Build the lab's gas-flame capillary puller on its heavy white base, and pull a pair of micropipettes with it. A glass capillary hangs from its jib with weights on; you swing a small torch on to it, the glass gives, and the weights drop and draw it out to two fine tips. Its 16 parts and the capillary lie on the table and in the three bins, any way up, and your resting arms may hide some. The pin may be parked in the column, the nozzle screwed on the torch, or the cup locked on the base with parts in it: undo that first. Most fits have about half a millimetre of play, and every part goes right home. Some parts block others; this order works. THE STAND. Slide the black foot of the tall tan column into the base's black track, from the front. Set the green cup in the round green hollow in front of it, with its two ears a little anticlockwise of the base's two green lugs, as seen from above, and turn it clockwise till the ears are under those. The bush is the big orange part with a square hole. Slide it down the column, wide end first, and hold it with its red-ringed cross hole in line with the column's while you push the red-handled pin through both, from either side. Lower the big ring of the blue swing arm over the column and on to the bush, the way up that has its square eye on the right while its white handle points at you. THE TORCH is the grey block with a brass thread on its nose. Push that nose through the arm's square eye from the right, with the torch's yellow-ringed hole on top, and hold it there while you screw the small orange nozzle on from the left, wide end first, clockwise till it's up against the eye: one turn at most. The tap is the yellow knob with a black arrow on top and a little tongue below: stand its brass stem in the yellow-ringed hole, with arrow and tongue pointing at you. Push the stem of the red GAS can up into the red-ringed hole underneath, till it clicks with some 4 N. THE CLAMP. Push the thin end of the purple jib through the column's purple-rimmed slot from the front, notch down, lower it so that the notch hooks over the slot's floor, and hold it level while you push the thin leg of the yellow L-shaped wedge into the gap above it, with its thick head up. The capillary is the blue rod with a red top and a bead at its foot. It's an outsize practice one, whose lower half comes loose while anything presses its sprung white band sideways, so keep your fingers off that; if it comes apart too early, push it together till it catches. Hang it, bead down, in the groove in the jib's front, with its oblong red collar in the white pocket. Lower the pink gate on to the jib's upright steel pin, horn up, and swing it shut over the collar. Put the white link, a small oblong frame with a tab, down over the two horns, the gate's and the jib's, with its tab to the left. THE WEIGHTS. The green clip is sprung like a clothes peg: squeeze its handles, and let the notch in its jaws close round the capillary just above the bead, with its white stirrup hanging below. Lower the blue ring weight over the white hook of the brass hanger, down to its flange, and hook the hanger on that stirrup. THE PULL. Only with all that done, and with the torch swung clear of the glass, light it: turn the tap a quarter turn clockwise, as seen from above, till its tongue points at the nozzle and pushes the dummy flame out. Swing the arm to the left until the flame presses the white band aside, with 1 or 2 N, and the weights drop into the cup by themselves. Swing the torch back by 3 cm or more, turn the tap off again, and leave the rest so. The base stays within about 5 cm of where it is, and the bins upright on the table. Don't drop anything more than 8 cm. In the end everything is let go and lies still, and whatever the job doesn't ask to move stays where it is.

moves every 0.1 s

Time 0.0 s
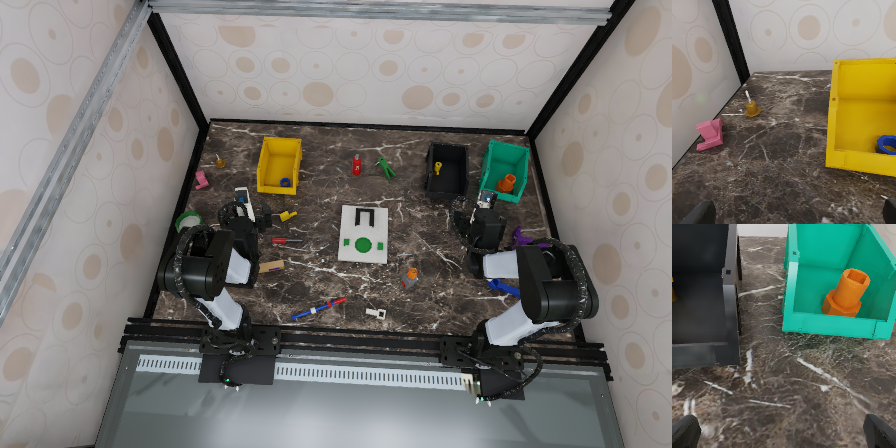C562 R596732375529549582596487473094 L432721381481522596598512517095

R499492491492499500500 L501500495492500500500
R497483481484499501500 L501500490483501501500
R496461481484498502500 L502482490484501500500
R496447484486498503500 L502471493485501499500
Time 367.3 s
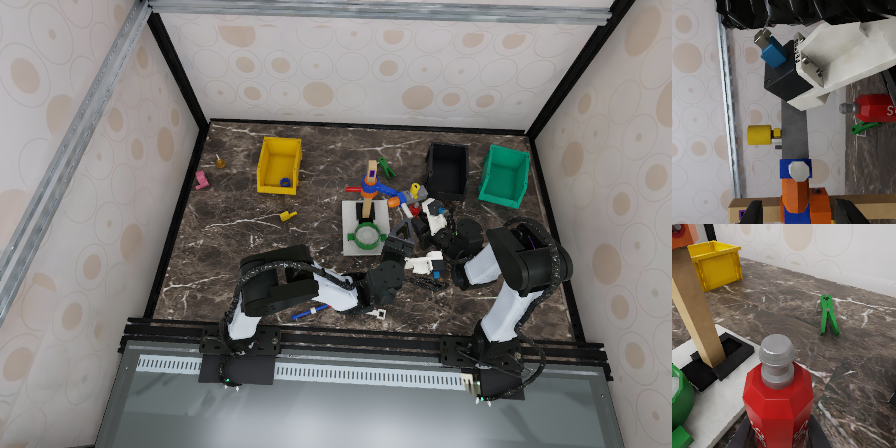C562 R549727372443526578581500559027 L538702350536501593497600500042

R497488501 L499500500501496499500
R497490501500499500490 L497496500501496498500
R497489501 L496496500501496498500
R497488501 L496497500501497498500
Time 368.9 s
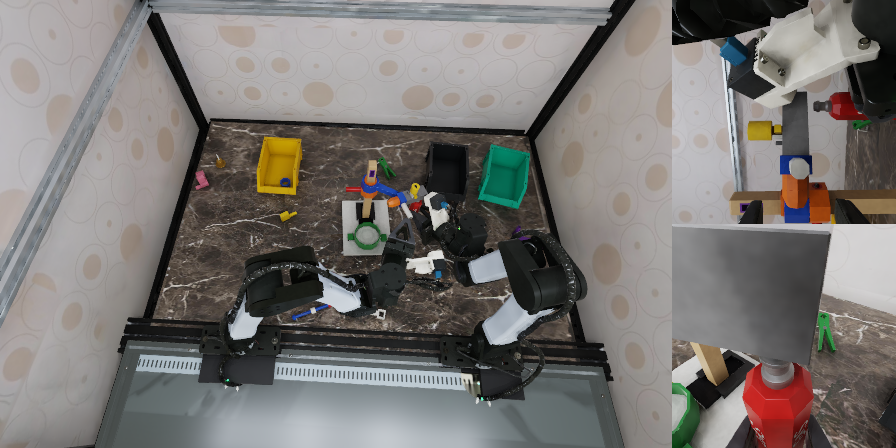C562 R548721373443524578581499559027 L538702350532499595499600501042

R499500499
hold
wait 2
R498500500 L502500504
R497500500498500500490 L503501508
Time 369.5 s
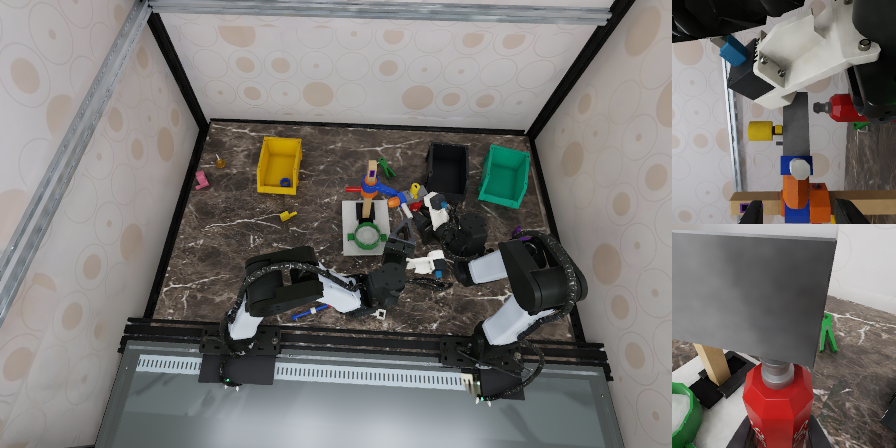C562 R548721373442524578580500560027 L538701351532499595499600501042

R497499500 L505501511
R498497500 L504502514499501501500
R500497500 L504503514
R500498500 L505503513
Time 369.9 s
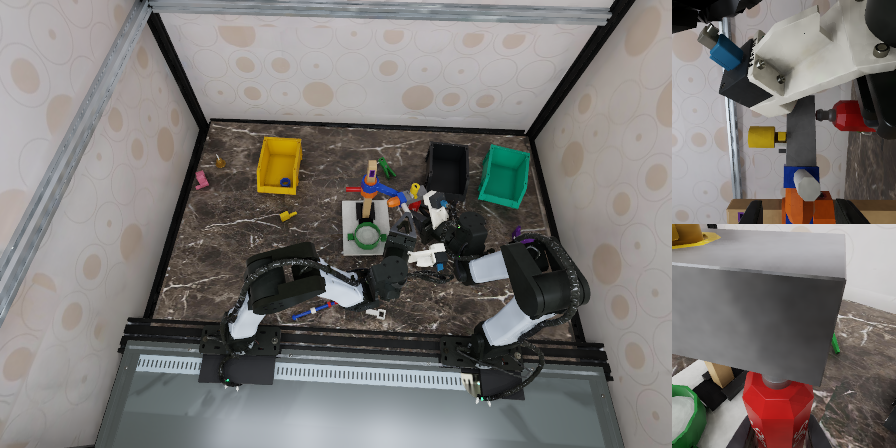C562 R547720373442525577580501560027 L539700355531499595501600501042

L505504512499501502500
R500499500 L505505511498501503500
L504505507499501503500
R500497501 L503505506499501503500
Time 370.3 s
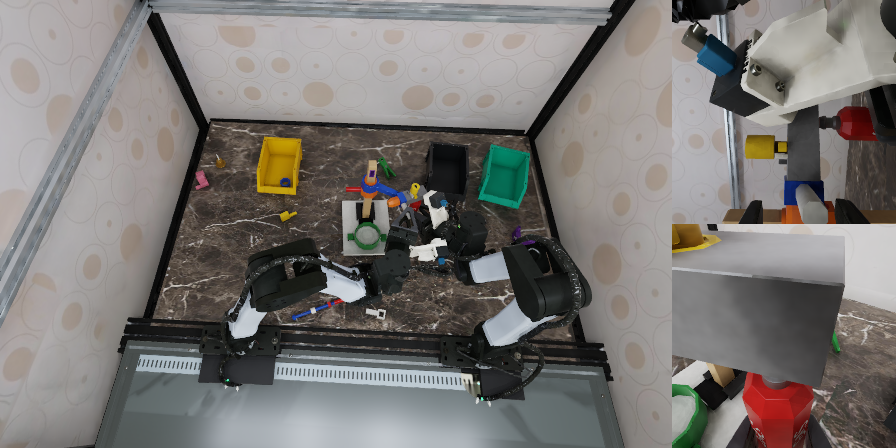C562 R547720372442525577580501560027 L540700358531499595501600500042

R500497501 L503505506499502502500
R500496501 L503504507
R500496500 L502503507
R500496501501500500490 L502503505
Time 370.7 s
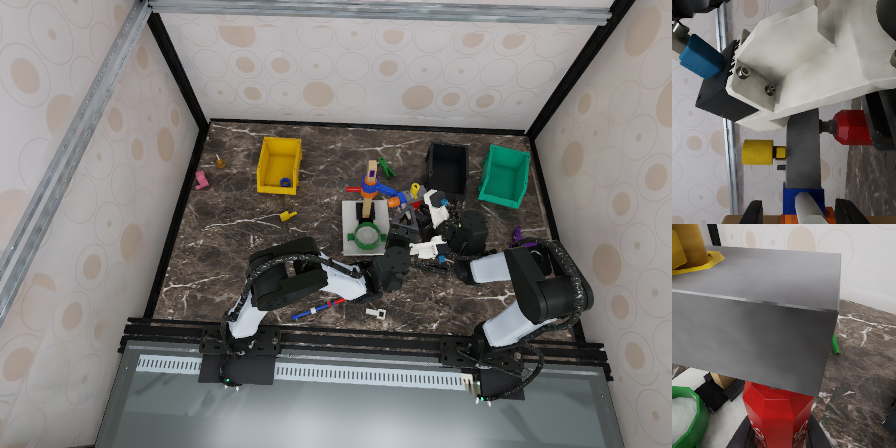C562 R547718372442525577580501560027 L540700359531499595501600500042

R500496501 L502504504
R500497501 L502504503
R500497501 L502504502
R500497501 L501504502
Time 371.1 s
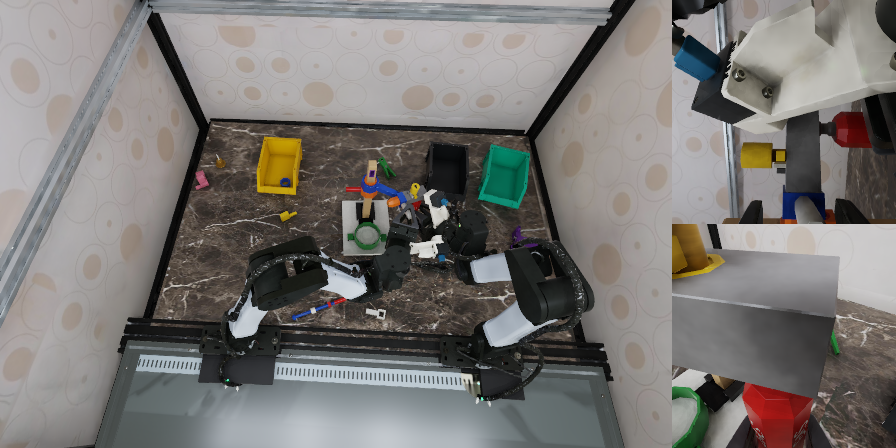C562 R547718372442525577580501560027 L541701360531500595501600500042

R500497501 L501504502
R500497501 L501504502
R500497501 L501503501
R500497501 L500502501
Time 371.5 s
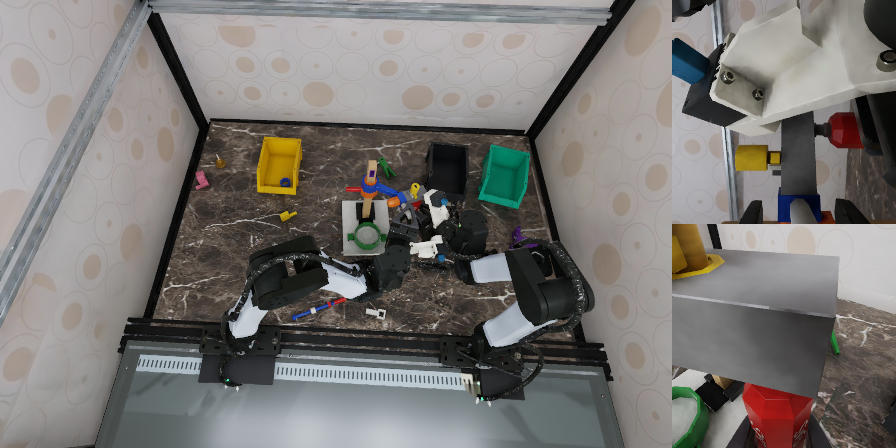C562 R547718372442525577580501560027 L541701360532501595500600500042

R500497501
R500497501
R500498501
R500498501
R500498501
R500498500
hold
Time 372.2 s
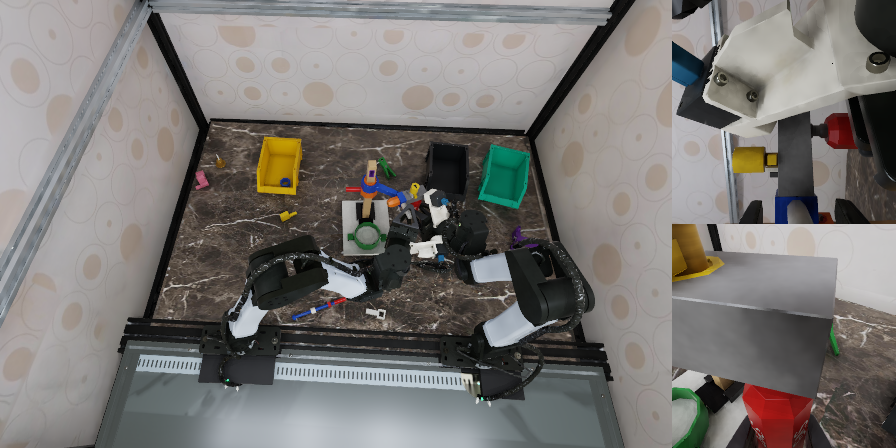C562 R547718372442525577580501560027 L541702360532501595499600499042

L500500500500499500460
L500500500500499500460
L500499500500499500479
L500501499500500500489
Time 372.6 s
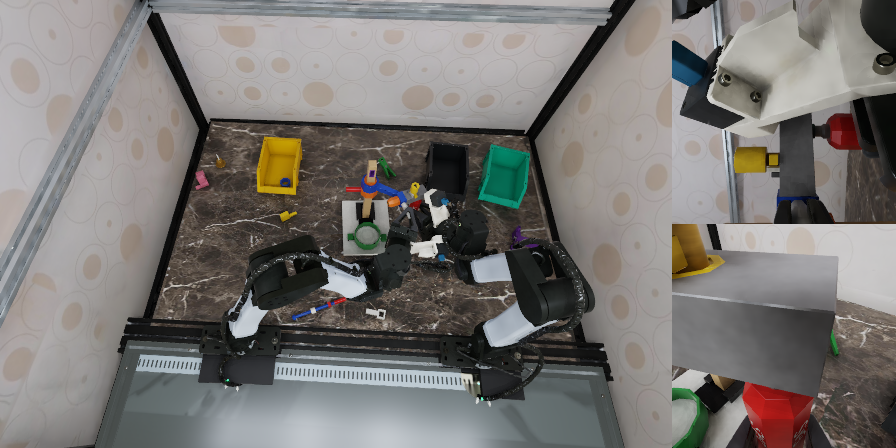C562 R548718373442525577580501560027 L541701360532500595500600500012

L500501499500500500489
L500501499500499500489
hold
hold
hold
hold
hold
hold
hold
hold
hold
hold
L499502501
L499502500
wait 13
R500491502504499500490 L499507501499500503490
R500481504508498499490 L498512500498500506490
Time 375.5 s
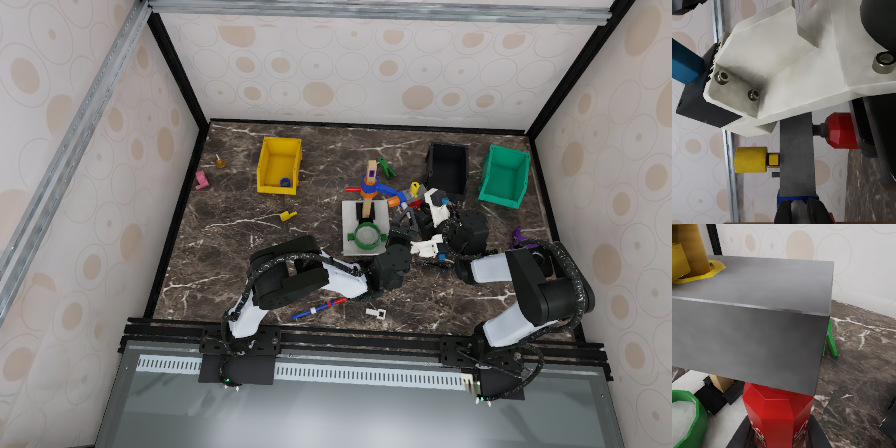C562 R548717373442524578580500560027 L541701360532500595500600500012

R500473506510498500490 L498517500497500507490
R498466506512498501490 L498521499497500509490
R498465507512498502490 L497524500496500510490
R498463508513498502490 L497528500496500511490
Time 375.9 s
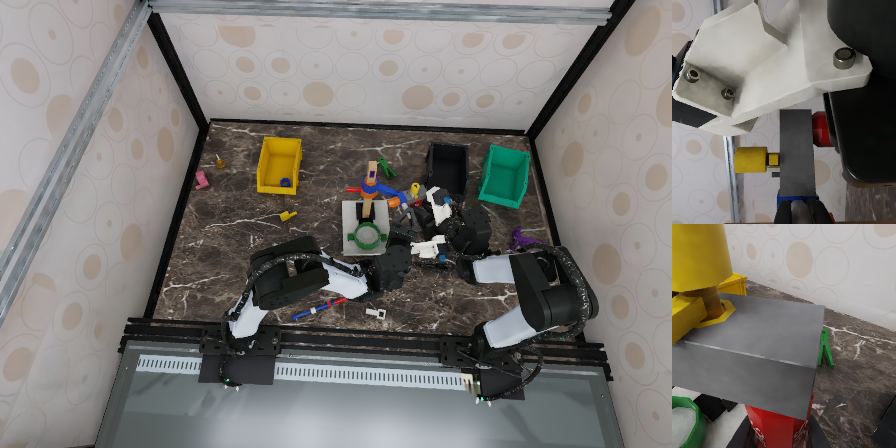C562 R548714373442522578580498560027 L541701360532500595500600500012

R497463508512498502490 L497527500496500511490
R496463507512498502490 L497526500496500510490
R496468507511498501490 L497523500496500509490
R497473506509498501490 L498519500497500508490
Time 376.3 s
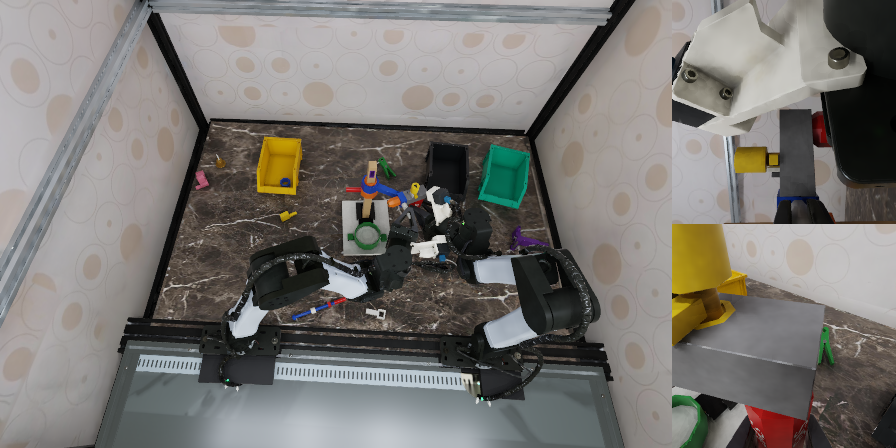C562 R548714373442523578580499560027 L541701360532500595500600500012

R497479506507498501490 L498516500497500506490
R498483505506499501490 L499513500498500505490
R497486504505499500490 L499511500498500504490
R498489504503499500490 L499509500498501503490
R499491504503499500490 L499508500499501503490
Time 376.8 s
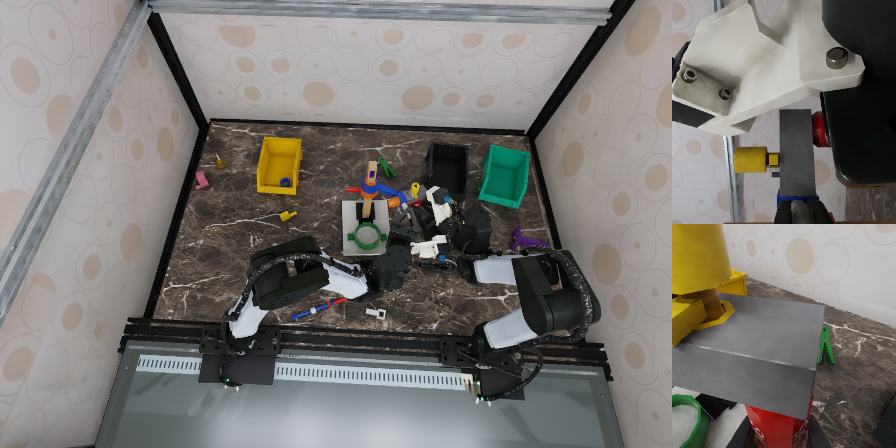C562 R548714373442523578580499560027 L541701360532500595500600500012

R499494504502499500490 L500506500499501502490
R499496503501499500490 L500503500
R499499502500499499490 L500501500499501500490
R499500502 L500501500
R498500501
R499500502
hold
R499500502
R499500502
R499500502
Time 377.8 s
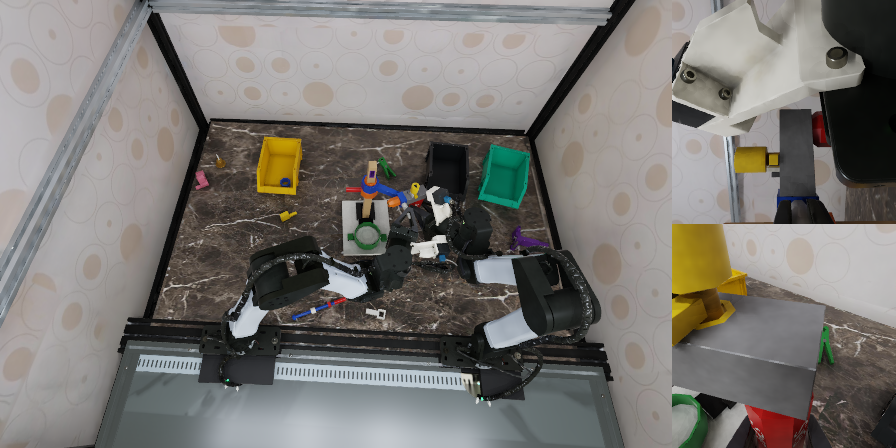C562 R548714373442523578580498560027 L541701360532500595500600500012

R499500502
hold
hold
hold
